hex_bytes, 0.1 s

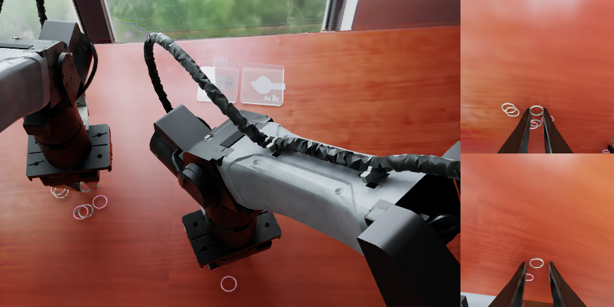R 1 683 248, 0 100 -2, 93 0 37, 35. L -199 680 348, 0 100 -1, 99 0 13, 20. Camera 696, 0 87 50, 100 0 0

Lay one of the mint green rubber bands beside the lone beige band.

7F88517BD8008008009F97E384E7B87FC804830D50
